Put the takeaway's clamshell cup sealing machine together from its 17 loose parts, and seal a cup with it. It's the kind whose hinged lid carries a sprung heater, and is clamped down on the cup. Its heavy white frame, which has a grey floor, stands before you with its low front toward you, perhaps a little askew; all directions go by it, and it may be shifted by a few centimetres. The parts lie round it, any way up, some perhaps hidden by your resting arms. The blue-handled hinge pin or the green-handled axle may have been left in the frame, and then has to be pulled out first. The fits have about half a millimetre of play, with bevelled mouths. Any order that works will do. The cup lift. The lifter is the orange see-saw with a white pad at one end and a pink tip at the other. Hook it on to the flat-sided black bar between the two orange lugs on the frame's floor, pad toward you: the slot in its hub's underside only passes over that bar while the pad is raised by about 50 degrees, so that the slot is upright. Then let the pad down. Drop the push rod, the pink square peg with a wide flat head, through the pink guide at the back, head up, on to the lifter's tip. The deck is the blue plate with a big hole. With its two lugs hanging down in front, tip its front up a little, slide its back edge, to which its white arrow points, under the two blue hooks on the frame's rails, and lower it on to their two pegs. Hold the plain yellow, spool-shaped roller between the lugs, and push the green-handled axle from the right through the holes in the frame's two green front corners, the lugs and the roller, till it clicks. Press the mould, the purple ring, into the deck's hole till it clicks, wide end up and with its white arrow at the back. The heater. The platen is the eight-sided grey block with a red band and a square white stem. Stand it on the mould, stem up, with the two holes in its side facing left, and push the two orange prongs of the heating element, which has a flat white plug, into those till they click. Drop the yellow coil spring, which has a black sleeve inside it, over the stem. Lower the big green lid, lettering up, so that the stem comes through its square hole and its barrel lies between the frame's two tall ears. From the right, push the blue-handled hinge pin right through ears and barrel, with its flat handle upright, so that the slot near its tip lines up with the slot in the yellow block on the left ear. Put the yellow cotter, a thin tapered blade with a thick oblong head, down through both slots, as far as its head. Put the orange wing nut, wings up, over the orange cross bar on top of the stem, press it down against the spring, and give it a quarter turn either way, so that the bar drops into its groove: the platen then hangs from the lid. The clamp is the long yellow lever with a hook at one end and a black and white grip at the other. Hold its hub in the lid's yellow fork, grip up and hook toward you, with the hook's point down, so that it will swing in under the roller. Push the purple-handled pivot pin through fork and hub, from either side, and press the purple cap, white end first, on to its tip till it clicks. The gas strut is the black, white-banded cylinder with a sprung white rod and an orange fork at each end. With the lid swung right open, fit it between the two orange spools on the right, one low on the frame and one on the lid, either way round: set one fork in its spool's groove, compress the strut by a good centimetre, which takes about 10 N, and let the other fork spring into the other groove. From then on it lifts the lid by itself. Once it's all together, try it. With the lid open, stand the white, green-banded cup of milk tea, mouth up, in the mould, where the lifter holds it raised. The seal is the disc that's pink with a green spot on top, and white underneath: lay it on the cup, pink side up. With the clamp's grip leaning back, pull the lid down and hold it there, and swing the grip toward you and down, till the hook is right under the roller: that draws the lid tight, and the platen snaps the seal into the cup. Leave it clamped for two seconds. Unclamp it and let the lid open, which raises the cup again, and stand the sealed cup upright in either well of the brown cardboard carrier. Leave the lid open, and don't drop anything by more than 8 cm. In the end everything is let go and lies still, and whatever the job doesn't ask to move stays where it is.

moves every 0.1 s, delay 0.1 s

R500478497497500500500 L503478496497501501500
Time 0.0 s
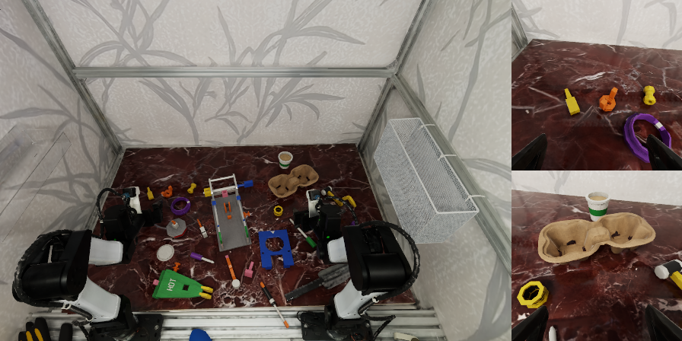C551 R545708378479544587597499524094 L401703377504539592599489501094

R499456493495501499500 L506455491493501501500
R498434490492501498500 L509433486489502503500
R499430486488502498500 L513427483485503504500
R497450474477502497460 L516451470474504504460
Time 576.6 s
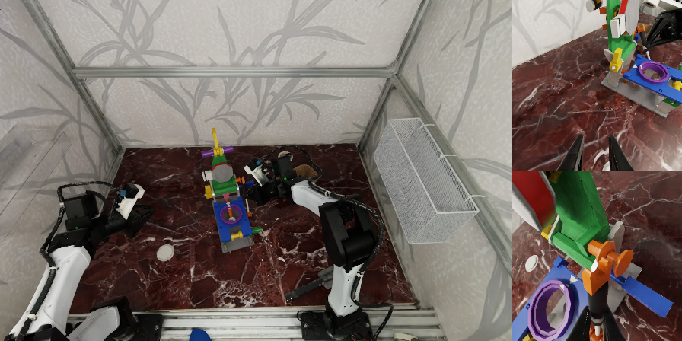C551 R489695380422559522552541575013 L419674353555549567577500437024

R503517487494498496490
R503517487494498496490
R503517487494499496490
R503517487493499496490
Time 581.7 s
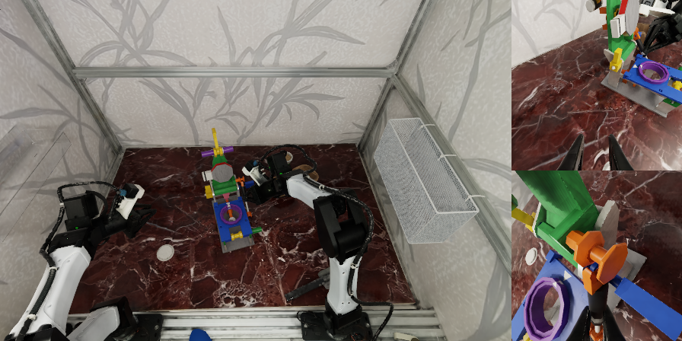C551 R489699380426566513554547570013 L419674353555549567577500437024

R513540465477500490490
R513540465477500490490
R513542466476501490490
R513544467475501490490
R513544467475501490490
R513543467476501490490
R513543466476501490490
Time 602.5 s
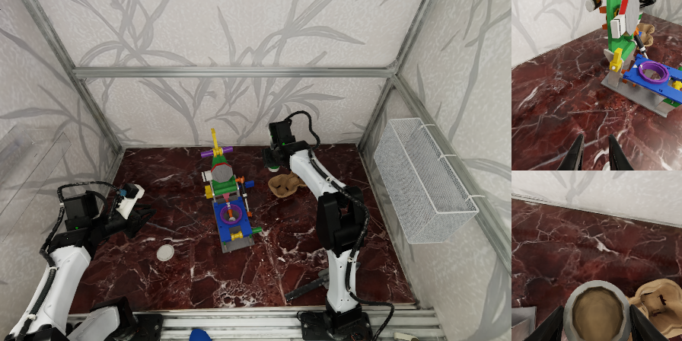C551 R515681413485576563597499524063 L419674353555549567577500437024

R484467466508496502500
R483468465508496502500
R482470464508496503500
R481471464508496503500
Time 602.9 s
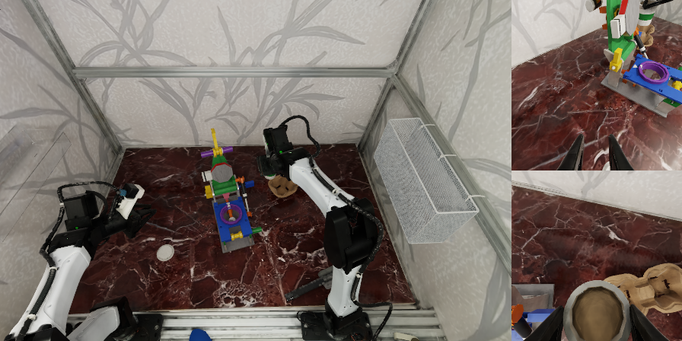C551 R510676400483576562596499528063 L419674353555549567577500437024

R482473464508496503500
R480478464508496504500
R480481464508496504500
R479484466508497504500
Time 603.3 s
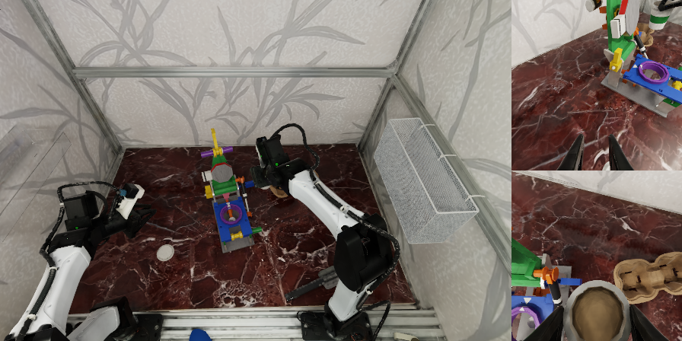C551 R505673386479576561594499534063 L419674353555549567577500437024

R474485470508498504500
R470487473509498505500
R469490476509499505500
R466492481508501505500
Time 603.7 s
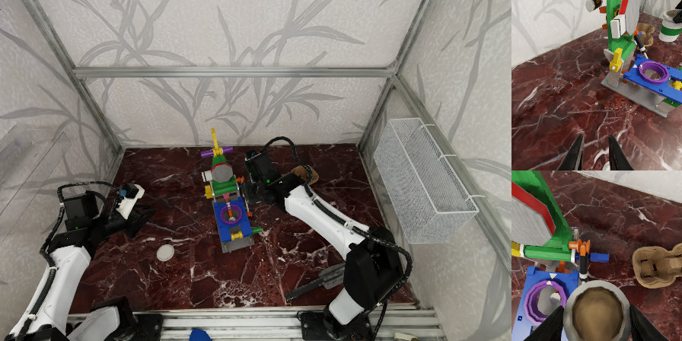C551 R498675373477577560592498539063 L419674353555549567577500437024

R462490487509502506500
R461490492509503507500
R470491499508503507500
R473497505508504506500
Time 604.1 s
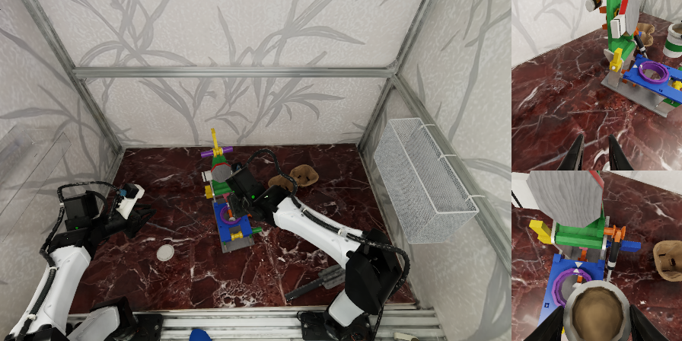C551 R488676364475576560591497541063 L419674353555549567577500437024

R475497508508504506500
R473497507508503506500
R474496507508502507500
R477493508508502507500
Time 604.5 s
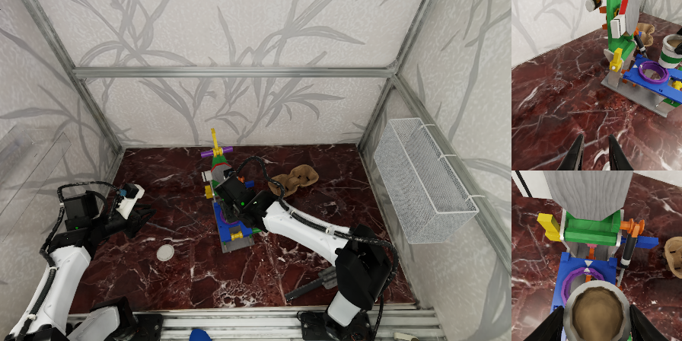C551 R483680362477576560592497539063 L419674353555549567577500437024

R481489510508502507500
R485491510508501507500
R487493510507501507500
R488495510507501506500
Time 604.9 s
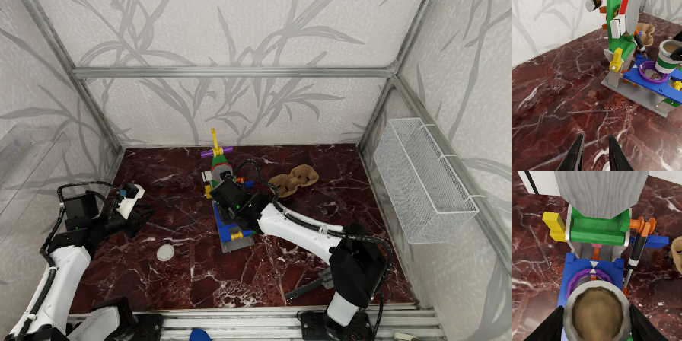C551 R481682362477576561592497538063 L419674353555549567577500437024

R489499509507501505500
R490503508506501505500
R490501507506500505500
R490498507506500505500
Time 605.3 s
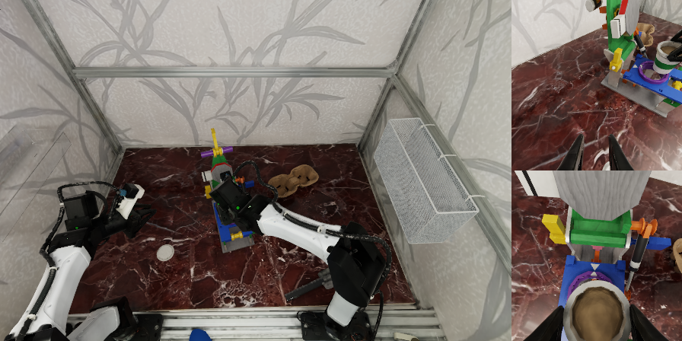C551 R480683363477575562593498537063 L419674353555549567577500437024

R489494507506500505500
R489493508506500505500
R490493507506500505500
R490493507506500505500
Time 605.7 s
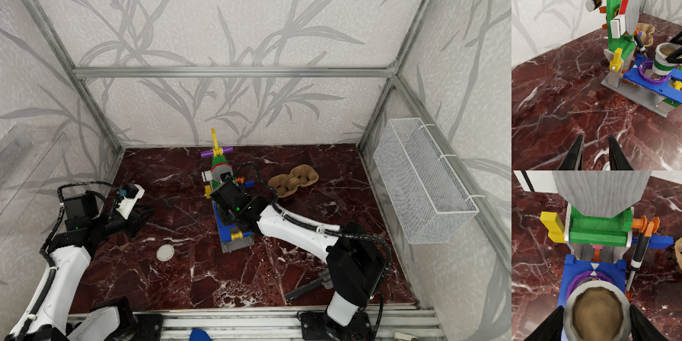C551 R480684363477575562593498537063 L419674353555549567577500437024

R491493506505500504500
R493494505504500504500
R495495505503500503500
R497496503
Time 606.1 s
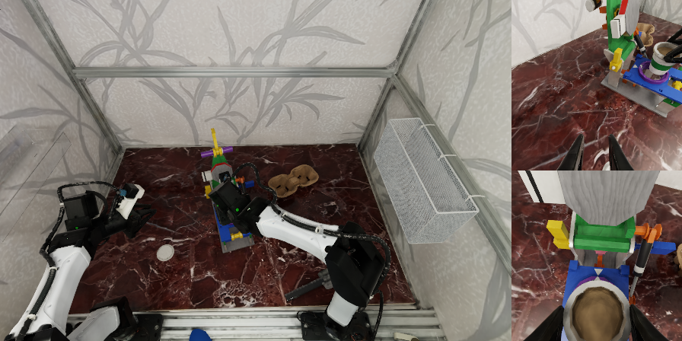C551 R478683364474572565593499537063 L419674353555549567577500437024

R499498502
hold
hold
hold
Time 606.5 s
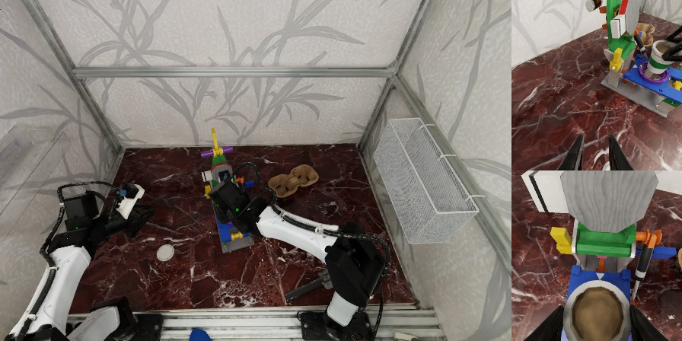C551 R477682364473570566593500537063 L419674353555549567577500437024

hold
R500504500
R500507500
R500508499
R500509500
R500508500
R499506500
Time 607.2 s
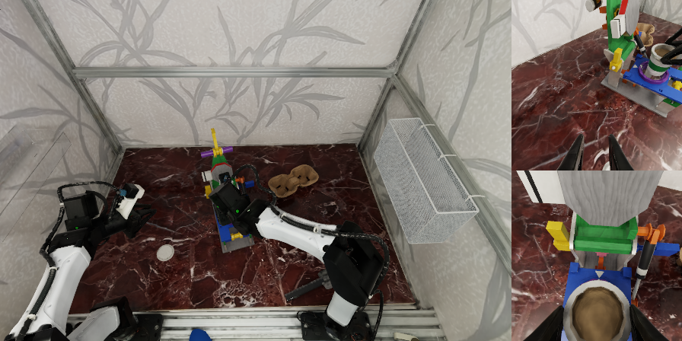C551 R478685364474571565593500537063 L419674353555549567577500437024

R499507500
R499507501
R499506501
R499507501
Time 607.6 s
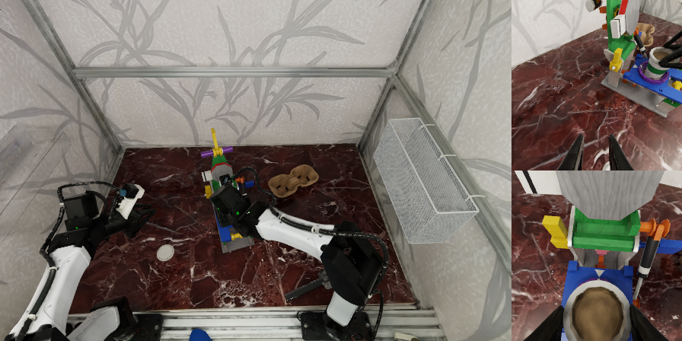C551 R478687364474571565593500537063 L419674353555549567577500437024

R499507501
R499506501
R499507501
R499507501501500500500
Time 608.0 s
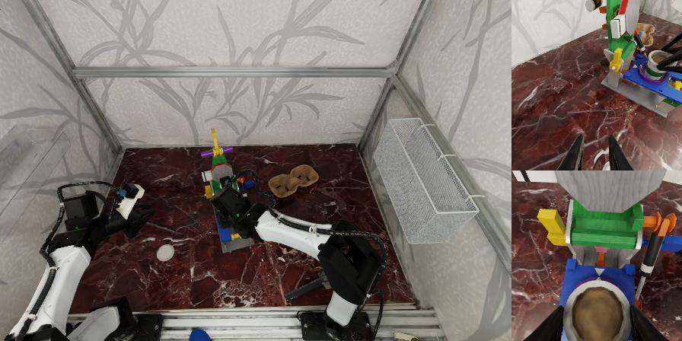C551 R478689364474571565593500537063 L419674353555549567577500437024

R499507501
R499508501
R499507501
R499506500
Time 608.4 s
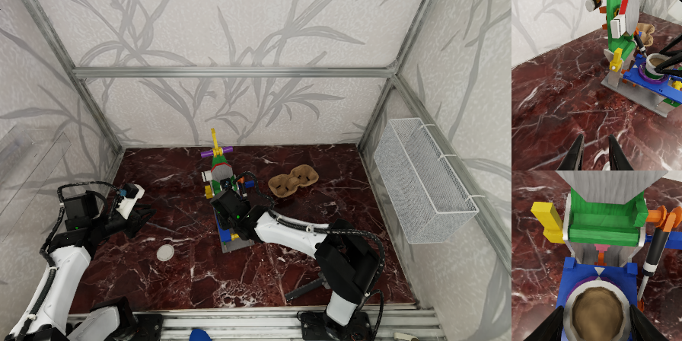C551 R478692364474571566593500537063 L419674353555549567577500437024

R499506500
R499507500
R499506500
R499507500
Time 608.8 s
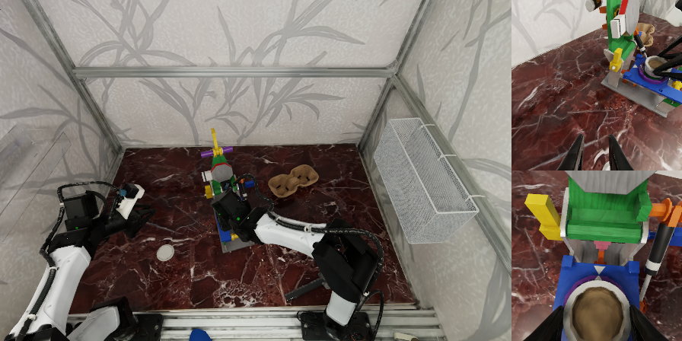C551 R478693364474571566593500537063 L419674353555549567577500437024

R498507500
R499507501
R499505500
R499502500
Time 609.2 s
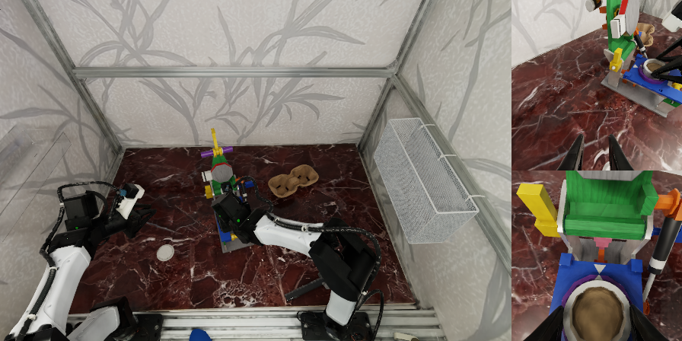C551 R478696364474571566593500537063 L419674353555549567577500437024

hold
hold
R500501500501499500514 L500504499494500505500
R500501500500499500514 L500507497488499509500
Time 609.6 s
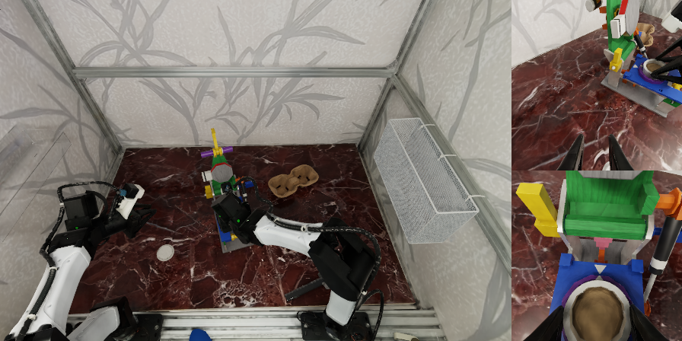C551 R477696364474570566593500537065 L419674353555550567577500437024

R500500499500500500509 L499514495483498513540
L497520491481498516540
R503493492 L495530486479497518531
R505487486 L494536483477496518511
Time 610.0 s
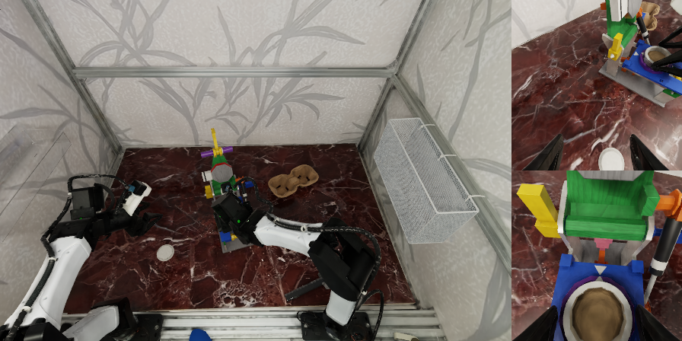C551 R477696364474570566593500537076 L421677352550564559577498436066

R508480480 L493538482478496519506
R512473477 L492538482478496519500
R514471481496500506500 L491537482479495519500
R514475483493500512500 L491536482479495519500
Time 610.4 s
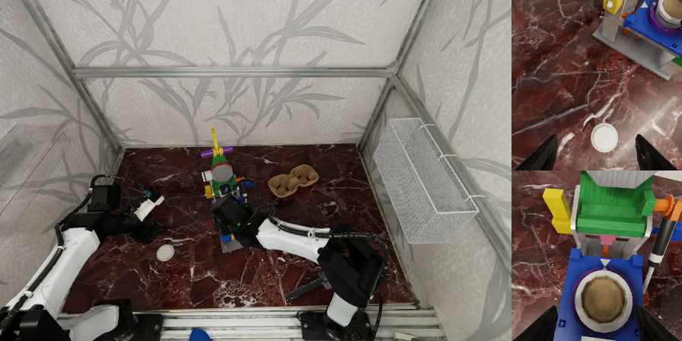C551 R478691360472569567592500539076 L421689347538582542577497437073

R515481486489498517500 L491535482479495519500
R515483487486497521500 L490535482479494519500
R514480489485496524509 L490533484480494520500
R511476488485495526509 L490530485480494520500
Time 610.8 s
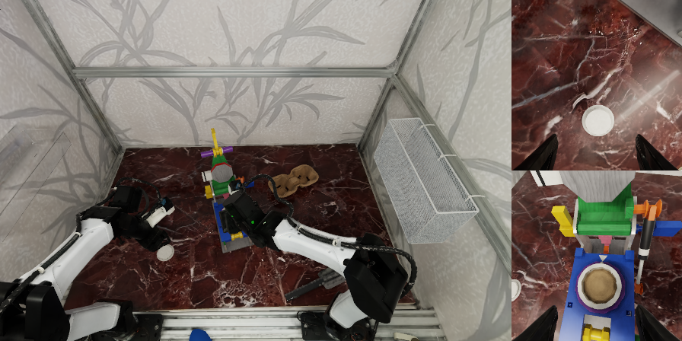C551 R482684357461568562591516539078 L421701342523594524578496438073

R509472487485493527505 L490528488480495520500
R509471487485493528500 L489527490480495520500
R510470487485492529500 L489517491486495515500
R510469485486491529500 L490507492491496510500
